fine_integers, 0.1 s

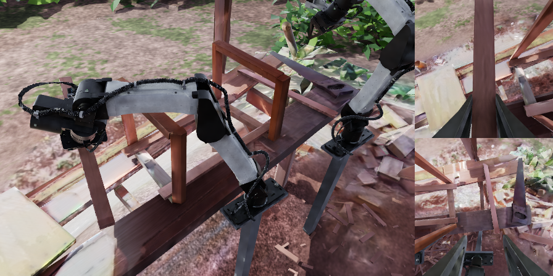R 275 -270 312, 46 0 -89, 2 -100 1, 60. L 311 595 245, 67 0 -74, -15 -98 -14, 35. Camera -363 667 814, 59 -42 -69, -58 -82 0
27512,-27013,31232,30481,375,7508,5978,31057,59516,24472,-28458,2985,-10962,3465

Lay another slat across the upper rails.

27511,-27003,31245,30480,380,7511,6030,32008,54116,30791,-27437,5786,-12267,0
